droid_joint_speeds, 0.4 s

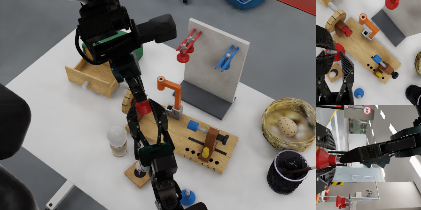R joints -31 -41 81 -88 -36 -47 -11, 436 26 220, 62 74 24, 77 -64 -1, 34. L joints -100 31 -93 -94 148 62 58, 439 30 247, 20 -16 -97, -64 -77 0, 10. Camera 18 -325 967, 47 34 -81, 59 -81 0

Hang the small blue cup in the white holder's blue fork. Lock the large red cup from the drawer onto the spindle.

[0.00, 0.01, 0.00, 0.00, 0.02, 0.00, -0.02, 1.00, 0.00, 0.00, 0.00, 0.00, 0.00, 0.00, 0.00, 1.00]
